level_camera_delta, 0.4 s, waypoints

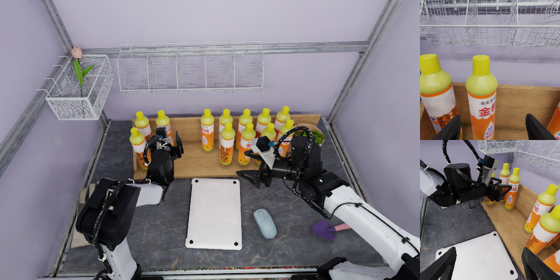R 101 618 415, -88 29 37, 39 1 92, 76. L -166 694 595, -9 1 100, 100 -3 9, 72. Camera 898, 0 77 64, 100 0 0

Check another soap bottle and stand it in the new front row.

R500500500500500500501 L493534492486497503501
